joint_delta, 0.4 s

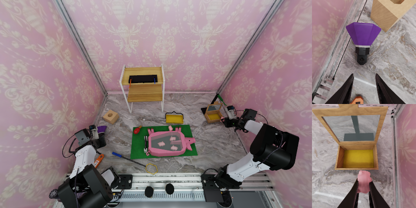R joints -32 100 55 -12 -27 -32, 380 -458 74, 65 11 -75, 14 -99 -2, 21. L joints 39 66 28 -22 10 16, 223 447 63, 51 18 -84, 34 -94 1, 49. Camera -51 64 797, 63 0 -77, 0 -100 0

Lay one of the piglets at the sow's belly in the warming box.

R497496498514493503499 L502498504502503506501
